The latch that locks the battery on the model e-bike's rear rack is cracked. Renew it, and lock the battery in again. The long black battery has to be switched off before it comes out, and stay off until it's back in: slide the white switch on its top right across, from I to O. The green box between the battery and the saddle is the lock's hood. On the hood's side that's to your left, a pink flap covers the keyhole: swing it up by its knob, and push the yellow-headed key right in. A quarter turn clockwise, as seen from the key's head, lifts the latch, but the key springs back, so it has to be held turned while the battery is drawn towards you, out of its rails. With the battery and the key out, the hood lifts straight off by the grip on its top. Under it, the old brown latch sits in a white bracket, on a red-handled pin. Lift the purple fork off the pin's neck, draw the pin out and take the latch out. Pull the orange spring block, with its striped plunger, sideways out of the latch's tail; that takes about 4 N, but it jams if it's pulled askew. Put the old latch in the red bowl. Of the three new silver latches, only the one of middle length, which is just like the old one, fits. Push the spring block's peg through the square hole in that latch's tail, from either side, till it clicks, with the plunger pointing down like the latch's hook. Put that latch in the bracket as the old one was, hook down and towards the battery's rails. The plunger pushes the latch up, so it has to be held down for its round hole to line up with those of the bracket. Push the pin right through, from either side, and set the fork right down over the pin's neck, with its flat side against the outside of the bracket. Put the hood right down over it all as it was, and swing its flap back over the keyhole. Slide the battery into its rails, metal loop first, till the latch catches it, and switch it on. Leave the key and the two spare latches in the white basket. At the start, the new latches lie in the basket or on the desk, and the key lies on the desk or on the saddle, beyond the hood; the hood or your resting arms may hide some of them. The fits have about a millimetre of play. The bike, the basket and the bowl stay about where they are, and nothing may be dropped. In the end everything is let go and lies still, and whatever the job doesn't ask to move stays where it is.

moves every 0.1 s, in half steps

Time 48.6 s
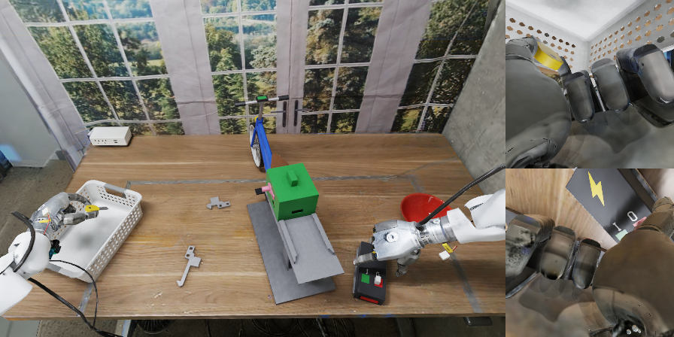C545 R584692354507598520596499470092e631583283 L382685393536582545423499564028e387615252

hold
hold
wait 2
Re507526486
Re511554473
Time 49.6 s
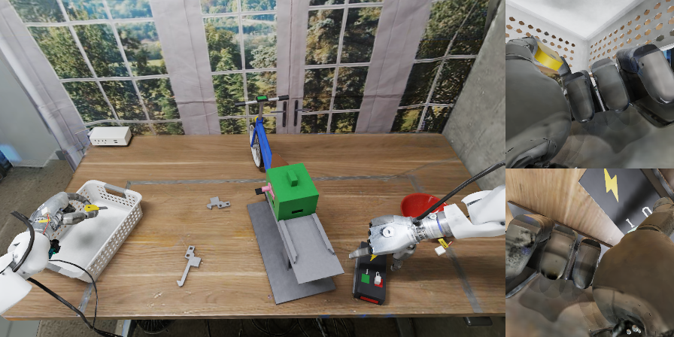C545 R581690357504597522596502471092e631593280 L382685393536582545423499564028e387615252

R523516477496502494500e492602460
R527516475496504494500e494586462
R533516472496504494500e496572464
R537516472496504494500e498556466
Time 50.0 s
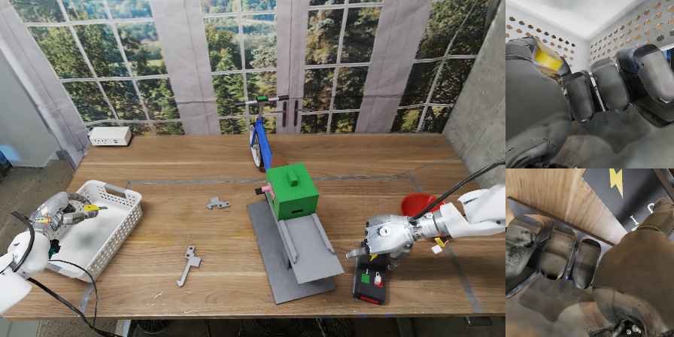C545 R580690358504597523596502473092e630600279 L382685393536582545423499564028e387615252

R537516472494504494500
R535516472494504494500
R535516476496504494500e503518480
R533514476496502494500e503516482
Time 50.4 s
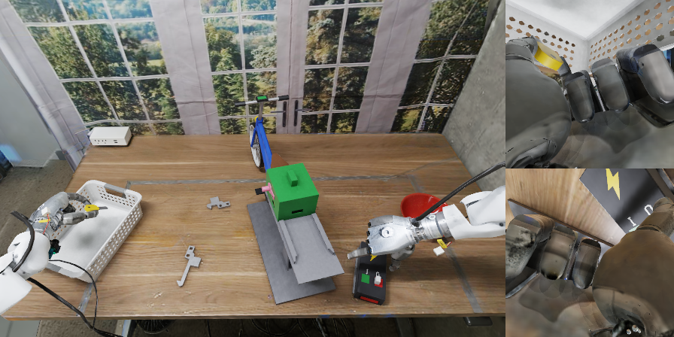C545 R581690357504597523596503471092e630604277 L382685393536582545423499564028e387615252

R531514474494502494500
R529514477494502492500
R531514478496502492500
R521508485
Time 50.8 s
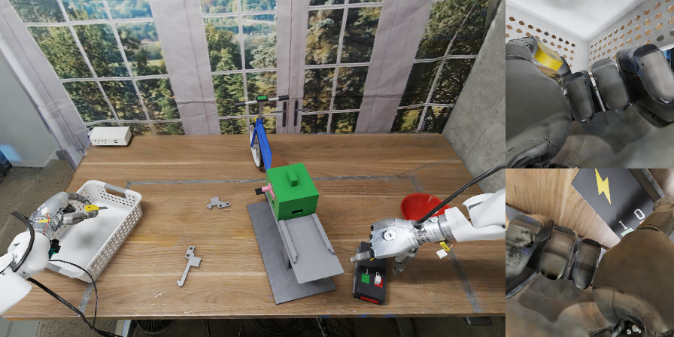C545 R583691355506598521596500471093e630605276 L382685393536582545423499564028e387615252

R514504489
R506502494
R506502498
R504502498
